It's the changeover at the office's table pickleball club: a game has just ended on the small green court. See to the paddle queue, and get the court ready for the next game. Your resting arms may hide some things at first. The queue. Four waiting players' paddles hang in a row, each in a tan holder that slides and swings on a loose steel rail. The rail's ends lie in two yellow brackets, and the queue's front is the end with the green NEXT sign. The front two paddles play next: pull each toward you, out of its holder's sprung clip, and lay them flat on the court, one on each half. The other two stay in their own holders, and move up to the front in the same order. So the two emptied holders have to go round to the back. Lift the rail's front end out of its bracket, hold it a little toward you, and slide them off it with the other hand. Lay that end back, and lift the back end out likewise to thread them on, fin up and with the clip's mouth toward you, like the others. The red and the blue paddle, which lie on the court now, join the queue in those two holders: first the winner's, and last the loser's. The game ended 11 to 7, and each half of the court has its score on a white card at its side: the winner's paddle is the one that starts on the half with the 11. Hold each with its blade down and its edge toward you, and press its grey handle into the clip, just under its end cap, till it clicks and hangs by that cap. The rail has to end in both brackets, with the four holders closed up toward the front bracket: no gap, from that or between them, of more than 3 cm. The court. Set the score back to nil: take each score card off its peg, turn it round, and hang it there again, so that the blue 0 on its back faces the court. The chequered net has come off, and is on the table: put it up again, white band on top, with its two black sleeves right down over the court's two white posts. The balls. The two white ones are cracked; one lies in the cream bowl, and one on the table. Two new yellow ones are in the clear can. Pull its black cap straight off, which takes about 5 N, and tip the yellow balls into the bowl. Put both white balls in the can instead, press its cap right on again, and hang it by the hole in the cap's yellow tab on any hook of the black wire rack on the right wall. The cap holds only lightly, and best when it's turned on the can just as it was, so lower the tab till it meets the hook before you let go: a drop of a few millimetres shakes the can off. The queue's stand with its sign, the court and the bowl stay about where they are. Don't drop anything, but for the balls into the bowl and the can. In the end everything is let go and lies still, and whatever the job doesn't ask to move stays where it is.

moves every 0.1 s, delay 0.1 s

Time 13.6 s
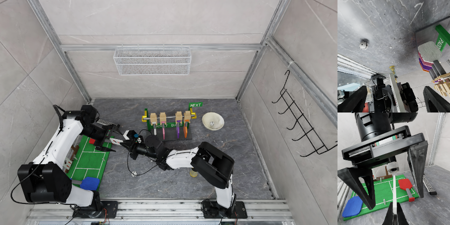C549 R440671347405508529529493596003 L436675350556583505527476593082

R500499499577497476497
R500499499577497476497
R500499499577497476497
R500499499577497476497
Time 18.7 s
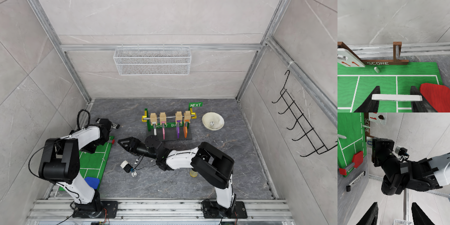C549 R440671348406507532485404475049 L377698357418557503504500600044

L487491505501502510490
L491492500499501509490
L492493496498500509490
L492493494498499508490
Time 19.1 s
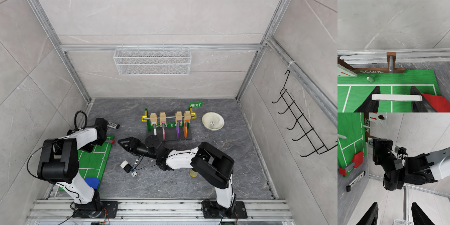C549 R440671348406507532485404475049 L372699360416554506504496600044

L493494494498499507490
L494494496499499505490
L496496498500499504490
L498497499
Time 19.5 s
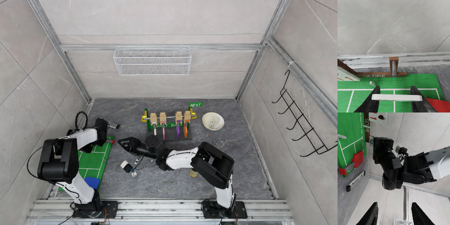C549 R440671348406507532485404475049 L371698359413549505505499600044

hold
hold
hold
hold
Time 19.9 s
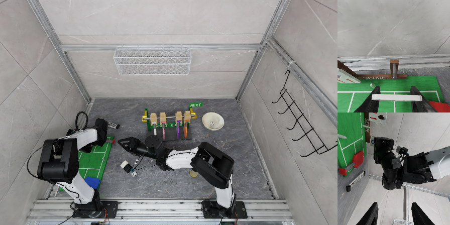C549 R440671348406507532485404475049 L370697359412547505505499600044

L495503500502499500490
L490505500504497501490
L485505501504497501490
L481503503503498502490
L482503504
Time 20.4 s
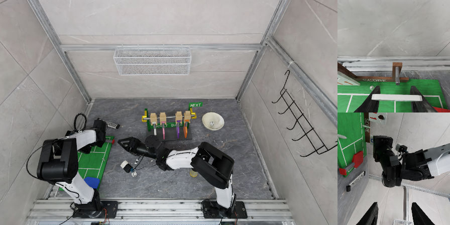C549 R440671348406507532485404475049 L367698358412547504502496600044

L483503505
L485503506
L487504506
L492506505
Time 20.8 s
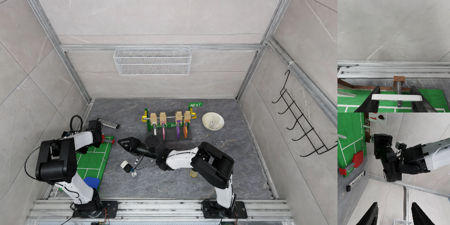C549 R440671348406507532485404475049 L362699358411545503501495600044

L496509505
L499508505
L499506504
L499503504
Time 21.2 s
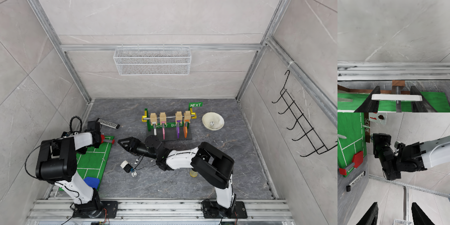C549 R440671348406507532485404475049 L361700358411545503501495600044

L499503503
L499503503
L499503503
L499503502
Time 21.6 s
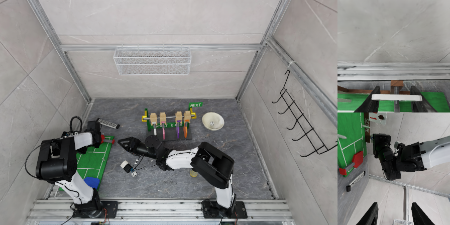C549 R440671348406507532485404475049 L361700359411545504502495600044

L500502502
L500502502
L501502501
L501501501
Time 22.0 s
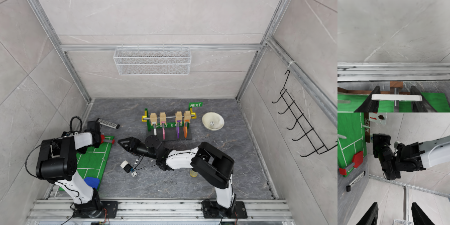C549 R440671348406507532485404475049 L361701359411545504502495600044

hold
hold
hold
hold
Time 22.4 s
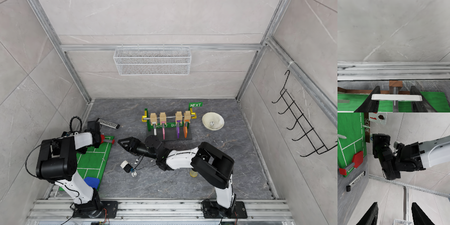C549 R440671348406507532485404475049 L361701359411545504502495600044

hold
L500499500500500500527
L500499500500500500527
L500499500500500500524
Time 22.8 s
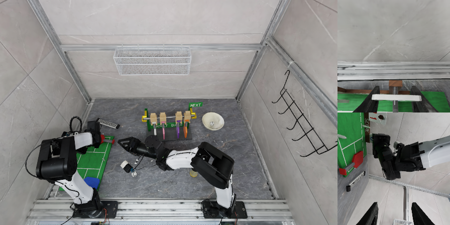C549 R440671348406507532485404475049 L361701359411546504502495600057

hold
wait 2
L516497499
L531494498
L535497489
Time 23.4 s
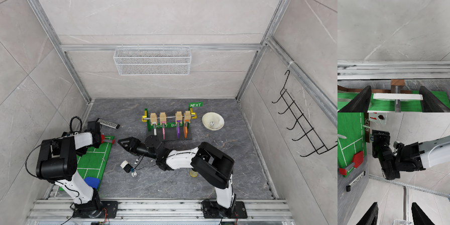C549 R440671348406507532485404475049 L361702359411546503502496600069

L531500479
L515509459500497501505
L505514446500497502505
L500509446500498502505
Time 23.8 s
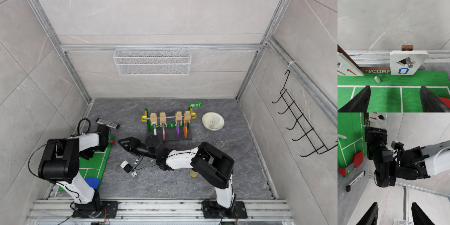C549 R440671348406507532485404475049 L372705352413549504503497600072

L499503455
L498481470502501501500
L497465477501502501500
L497469487
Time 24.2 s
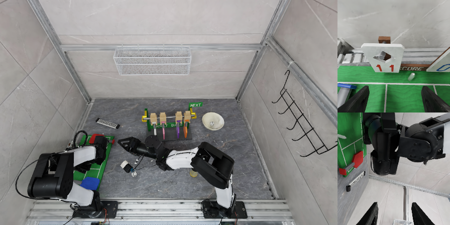C549 R440671348406507532485404475049 L372704338413549504503496600076

L498485489495502501500
L499499493492501500500
L499501495494501500500
L499500497496500500500
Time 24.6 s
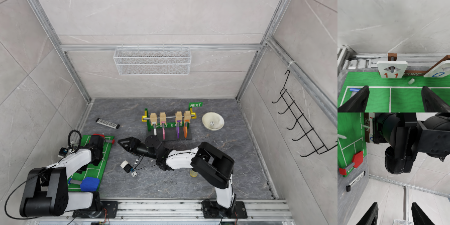C549 R440671348406507532485404475049 L371698336413548506504495600076

hold
hold
hold
hold
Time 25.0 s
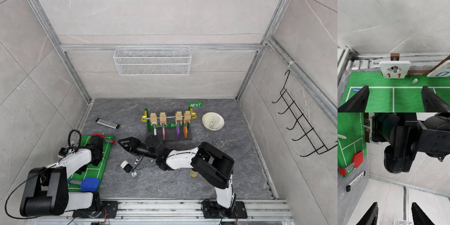C549 R440671348406507532485404475049 L371698335413548504504498600076

L500499502
hold
hold
hold
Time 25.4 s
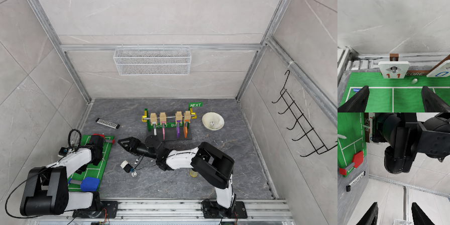C549 R440671348406507532485404475049 L371698335413548504504499600076

hold
L497501500
L494501501
L494502501
L494503502500501501500
L494504502
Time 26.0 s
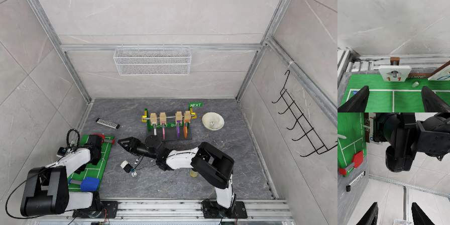C549 R440671348406507532485404475049 L369698335413548503503499600076

L494504501
L493506499
L493507499
L494507499
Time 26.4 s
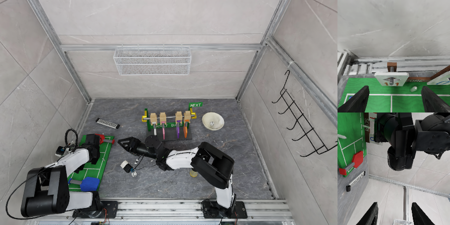C549 R440671348406507532485404475049 L367698336412548503503499600076

L494506500
L494506500
L494506499
L494506500
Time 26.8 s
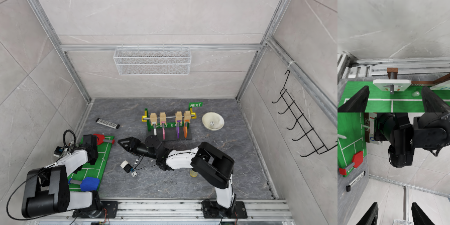C549 R440671348406507532485404475049 L365699336412548503503500600076

L493505501
L494505500
L494505500
L494506501
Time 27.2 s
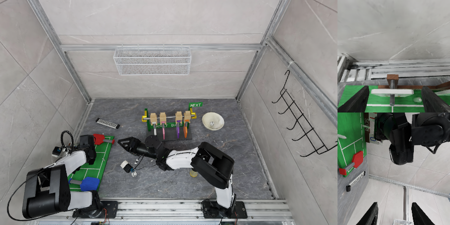C549 R440671348406507532485404475049 L362700336412548502503500600076

L494505501
L497505501
L500505501
L501505500
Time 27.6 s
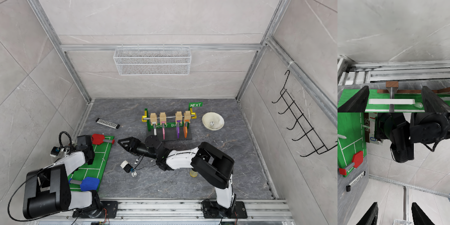C549 R440671348406507532485404475049 L360700336412548503503500600076

L501505499
L501505499
L501503499
hold
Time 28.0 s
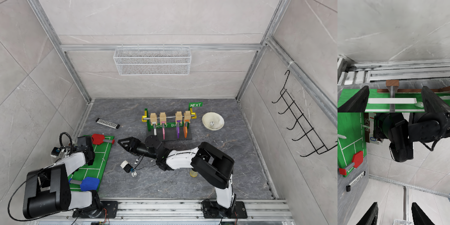C549 R440671348406507532485404475049 L360701336412548504504500600076

hold
hold
hold
hold
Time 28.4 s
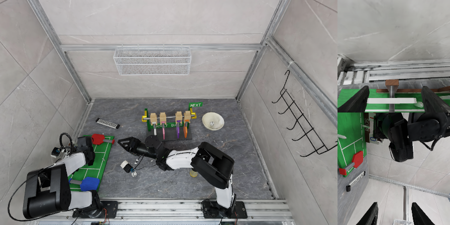C549 R440671348406507532485404475049 L360701336412548504504499600076

L500500500500500500460
L500500500500500500460
L500500500500500500460
L500500500500500500460
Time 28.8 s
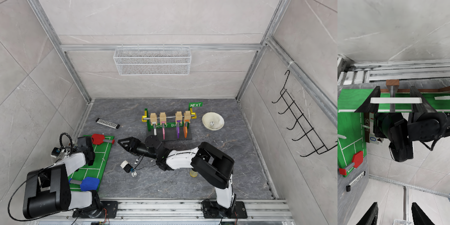C549 R440671348406507532485404475049 L360701336412548504504499600043

L500500500500500500460
L500500500500500500460
L501495500
L502490500
L511488499
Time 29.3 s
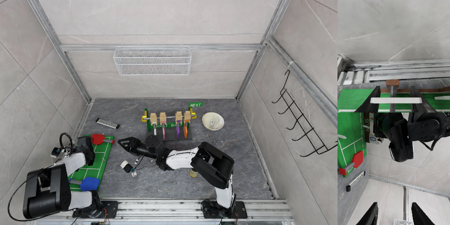C549 R440671348406507532485404475049 L360701336412548504504499600043

L519487499
L537482500500500499490
L550477497500498499490
L552473497498498489490
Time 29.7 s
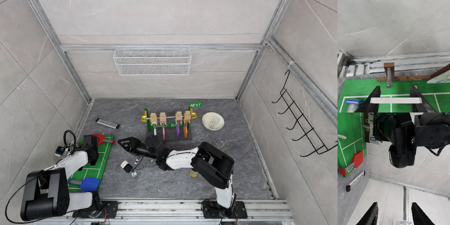C549 R440671348406507532485404475049 L369699338414551508509499600043

L546475493494497480490
L539478492491499469490
L540482495489503460490
L545483499489507455490
